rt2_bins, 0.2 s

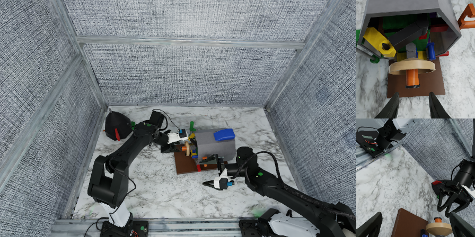R 184 -33 190, 0 97 -24, 69 17 71, 91. L 333 73 153, 7 -70 -71, -100 -6 -3, 41. Camera -92 98 900, 63 -3 -78, -1 -100 3

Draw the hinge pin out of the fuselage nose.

0 143 125 136 124 143 110 37 128 128 128 128 128 128 142
